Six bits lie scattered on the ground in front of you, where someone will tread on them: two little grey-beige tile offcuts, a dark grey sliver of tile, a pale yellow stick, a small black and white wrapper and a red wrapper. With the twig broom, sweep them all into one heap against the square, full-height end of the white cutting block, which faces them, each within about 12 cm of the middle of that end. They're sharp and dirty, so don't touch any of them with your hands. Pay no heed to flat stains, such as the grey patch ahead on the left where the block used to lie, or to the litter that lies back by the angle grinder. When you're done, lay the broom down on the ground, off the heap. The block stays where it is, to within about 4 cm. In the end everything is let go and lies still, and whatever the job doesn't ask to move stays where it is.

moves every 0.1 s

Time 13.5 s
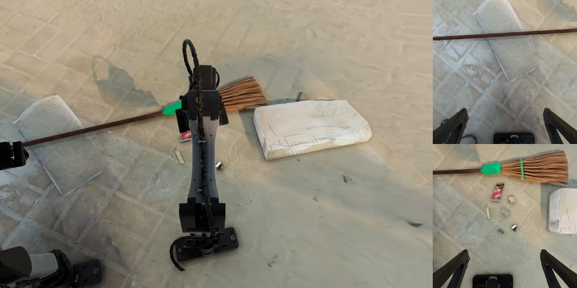C559 R491690386491589545597498523093 L361689352488588547597500524093

L507507510501505502500
L515513519501510503500
L522518528503515505500
L522515532505517507500
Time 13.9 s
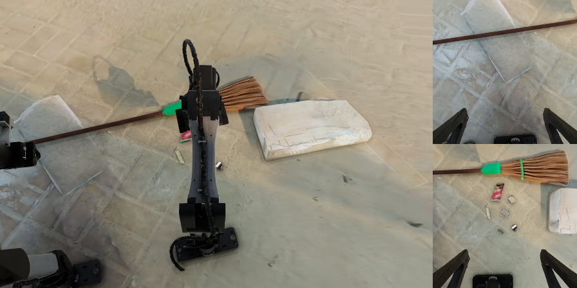C559 R491690386491589545597498523093 L367695357493589546599501513093

L520514535507517507495
L519512536508517508495
L519512538509518507500
L520514539508518507500
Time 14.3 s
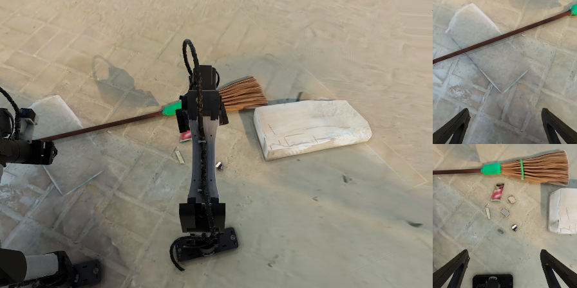C559 R491690386491589545597498523093 L374701366497586550600507495089

L521515540508519507500
L523515540509519506500
L523515540509520506495
L524514540510520505495
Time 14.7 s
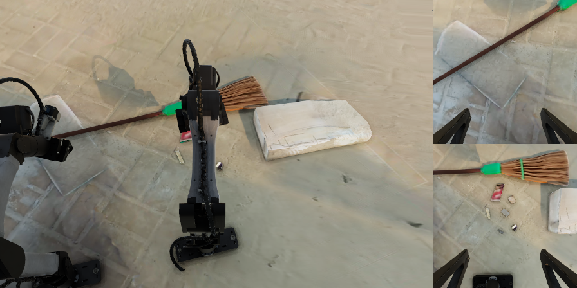C559 R491690386491589545597498523093 L381709376502584554597513477086

L525513541510520504495
L527514540510521504500
L528513540510521503500
L528514539510522503500
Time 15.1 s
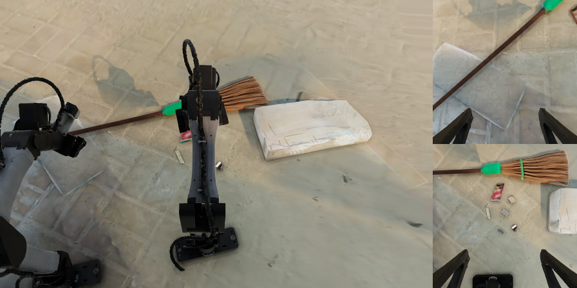C559 R491690386491589545597498523093 L388715387509581557590518460082

L529514539510522502500
L529515538510522502500
L531515538510522502495
L531515537510522501495
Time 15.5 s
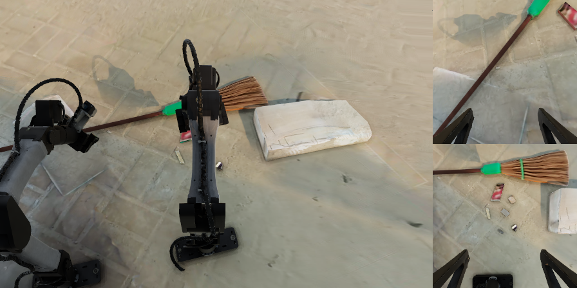C559 R491690386491589545597498523093 L396723397519579559580522445079

L531514537511522501495
L531511538511522500500
L532508540512522500500
L533505542513522499500
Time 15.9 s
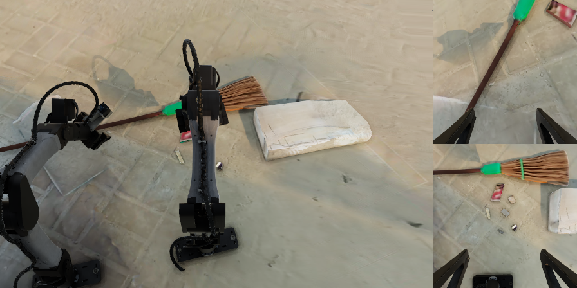C559 R491690386491589545597498523093 L403732407529577557568526432076

L533504541513521499500
L533505539512520498495
L533506539511520498495
L533507537511520498500
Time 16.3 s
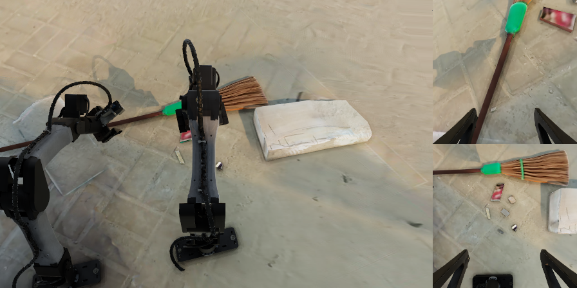C559 R491690386491589545597498523093 L411738418539573557556530423071

L533508537510519498500
L533510535510519498500
L533510535509518498500
L531509531508517497495
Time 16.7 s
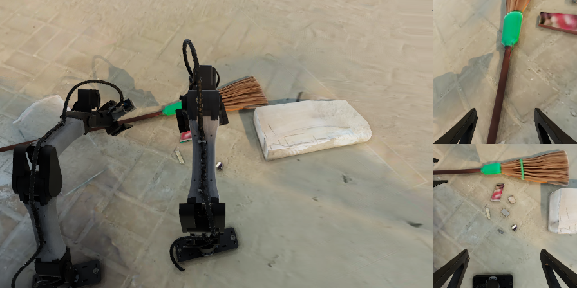C559 R491690386491589545597498523093 L419744429547569555544535417070

L528508527507515497495
L525506521506513497500
L519502513504510498500
L517501510503509498500
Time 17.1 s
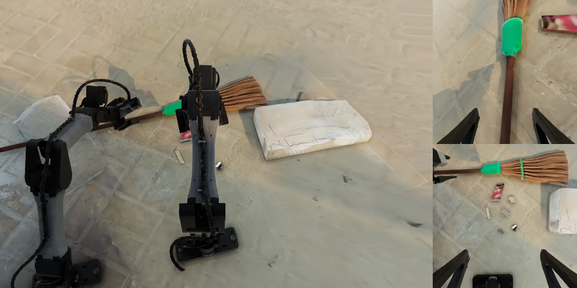C559 R491690386491589545597498523093 L424747435553566553536539415067

L516501508502508498500
L515504508502508497500
L515507505500507498500
L514508504500507498500
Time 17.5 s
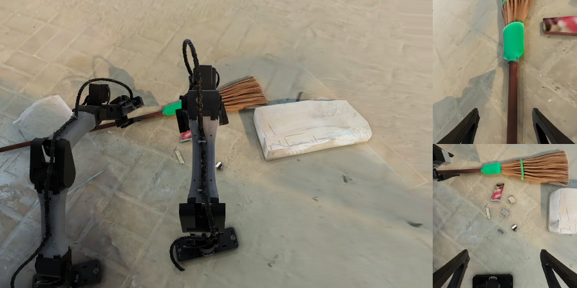C559 R491690386491589545597498523093 L426748439555565553533541415067

L513506504500506498500
L513504504500506498500
L513504504500506498500
L511503502500506498500
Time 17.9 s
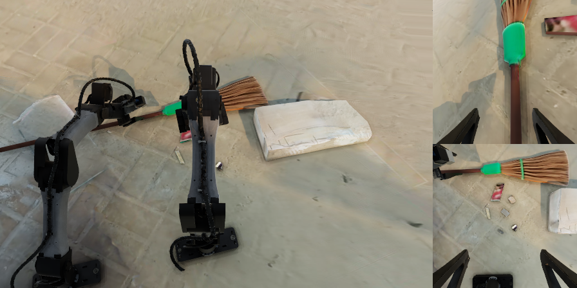C559 R491690386491589545597498523093 L428749441557564552531542415067

L510503499499505498500
L508503497499504498500
L508502498499504498500
L508501498499504498500
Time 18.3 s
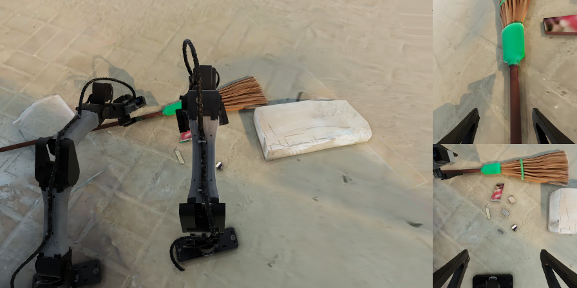C559 R491690386491589545597498523093 L428749441557564551530542414067

L508501498499504498500
L507502498499503498500
L505502498
L502501499
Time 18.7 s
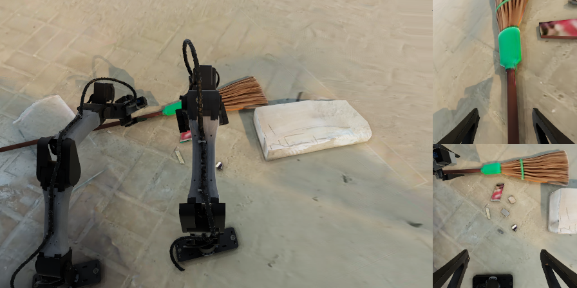C559 R491690386491589545597498523093 L430750440560563549528541413067

hold
hold
L499499501
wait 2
L510508504498499500490
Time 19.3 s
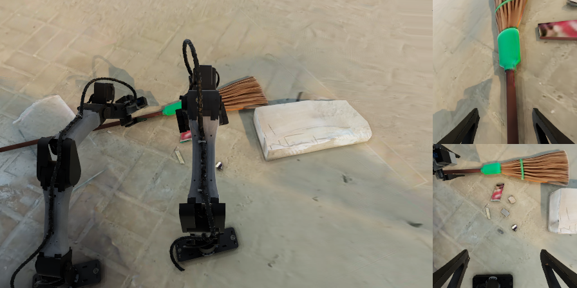C559 R491690386491589545597498523093 L431750440560563549528541413064

L520514507496499499490
L526519507495499499494
L522519503494498499500
L514518503495497500487
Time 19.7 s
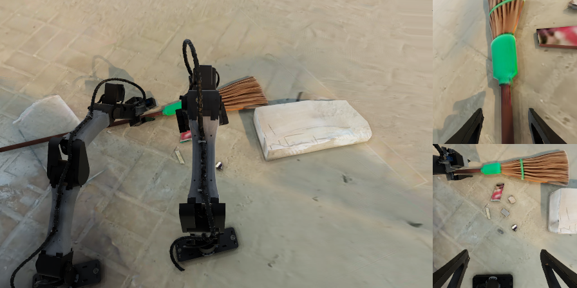C559 R491690386491589545597498523093 L439755442563563545526538411054

L507513507497496500487
L504511509498496500493
L502511508498496501500
L501511507498496501500
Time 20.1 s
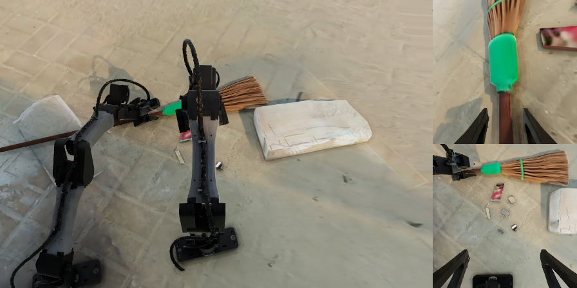C559 R491690386491589545597498523093 L441758444563563545526538411044

L500508505498496501500
L501507504498496501490
L502507504498497501490
L503508505498497501494
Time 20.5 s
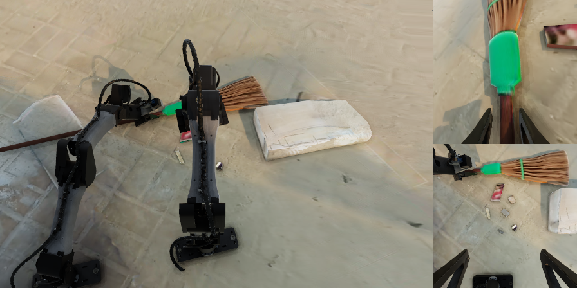C559 R491690386491589545597498523093 L442759446563563546527538411034

L503509504498497501500
L501509502497497501466
L500507501498497501466
L499503502499496501483
